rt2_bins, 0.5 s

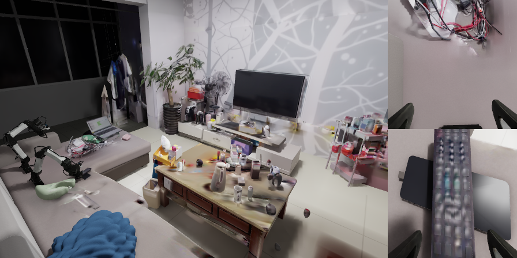R 320 -447 39, 50 26 -82, 42 -90 -3, 80. L 272 242 324, 49 0 -87, 1 -100 0, 94. Camera -313 -2601 1367, 71 59 -39, 64 -77 0

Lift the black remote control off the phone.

0 127 129 128 130 129 128 145 128 128 128 128 128 128 0
